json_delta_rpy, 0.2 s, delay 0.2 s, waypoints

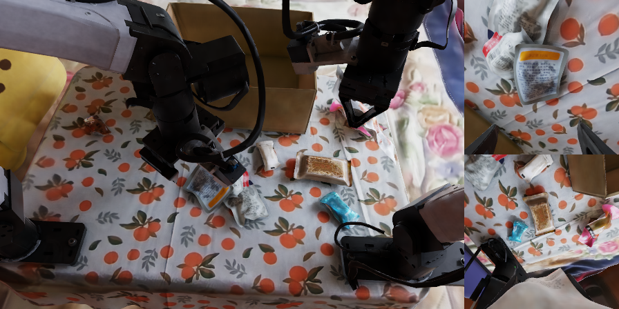R 160 -210 184, 1 -2 -100, 93 -37 1, 48. L 133 43 72, 7 -5 -100, -79 61 -9, 78. Camera -198 -43 557, 58 3 -81, 5 -100 0

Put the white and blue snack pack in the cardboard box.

{"right": {"position": {"x": 6.3, "y": -5.7, "z": 14.0}, "rotation": {"roll": 1.2, "pitch": -2.6, "yaw": -0.1}, "grip": 0.50}, "left": {"position": {"x": 0.2, "y": -4.0, "z": -4.0}, "rotation": {"roll": -0.5, "pitch": -0.7, "yaw": -0.8}, "grip": 0.87}}
